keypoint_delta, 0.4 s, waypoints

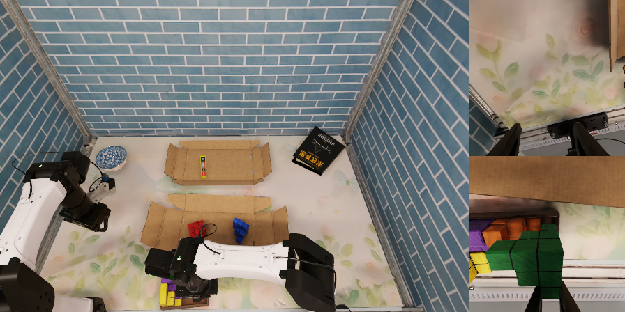R -89 808 195, 2 100 1, 100 -2 6, 17. L -391 726 347, 0 100 0, 95 0 -32, 54. Camera 895, 0 77 64, 100 0 0

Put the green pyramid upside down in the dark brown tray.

R502515499506499500495500499 L499499499505500500497501503
